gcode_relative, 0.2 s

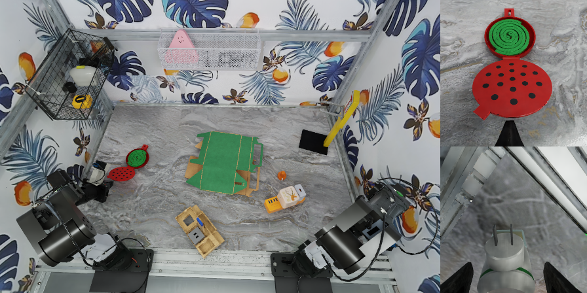R 124 -480 64, -1 1 -100, -65 76 1, 74. L 266 414 59, 66 -25 -71, -34 -94 1, 0. Camera -116 -43 903, 56 3 -83, 3 -100 -1

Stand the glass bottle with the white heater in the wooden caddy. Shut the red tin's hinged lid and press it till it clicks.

T1 G91 G1 X0.0 Y0.0 Z0.0 A0.0 B0.0 C0.0 S73.7
T2 G91 G1 X0.9 Y0.3 Z1.1 A0.0 B-0.4 C0.1 S0.0
